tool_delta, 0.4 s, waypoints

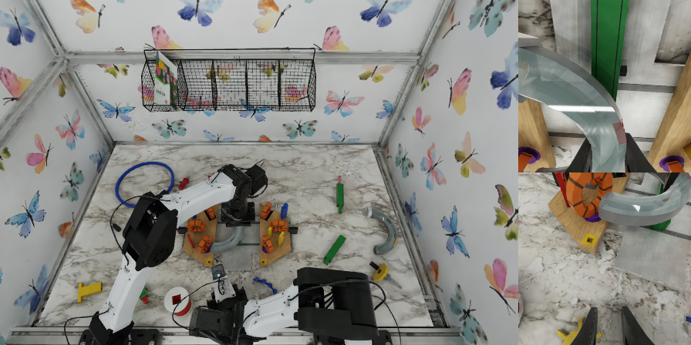R -99 847 262, -25 63 74, 94 -2 34, 25. L -63 825 448, -1 100 0, 100 1 5, 29. Camera 883, 0 78 63, 100 0 0

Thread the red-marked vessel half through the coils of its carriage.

R500500500500500500501 L499503492498501501471
